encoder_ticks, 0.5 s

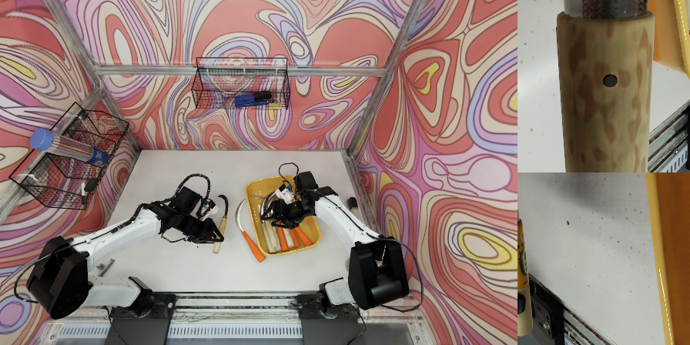R joints 15 81 56 -48 -47 22, 239 -111 166, 1 76 -65, 1 -65 -76, 58. L joints -32 78 48 -38 37 -30, 186 66 128, -8 -67 -73, -13 -72 68, 22. Camera -139 -72 883, 64 0 -77, 0 -100 0
2219,2965,2683,1500,1513,2303,58,1682,2933,2591,1613,2471,1705,22

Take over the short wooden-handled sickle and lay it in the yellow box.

2202,2929,2522,1953,1309,2583,60,1759,2881,2439,2059,2693,1451,0
